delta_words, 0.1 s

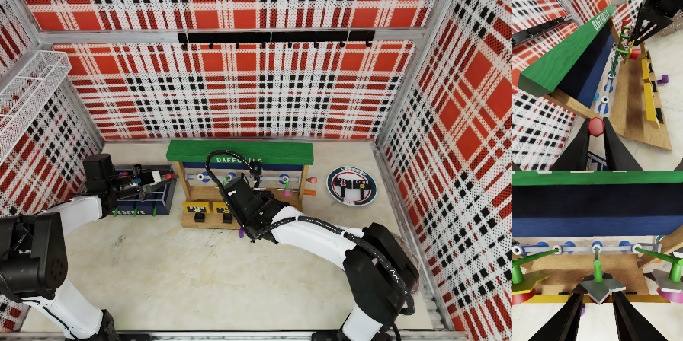R -7 702 490, 4 60 80, 100 0 -5, 39. L -263 681 545, 86 22 46, 26 60 -76, 19. Camera 877, -1 77 64, 100 1 0

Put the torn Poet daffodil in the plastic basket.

R right 0 tipaway 0 close 5 L right 0 tipaway 0 close 19
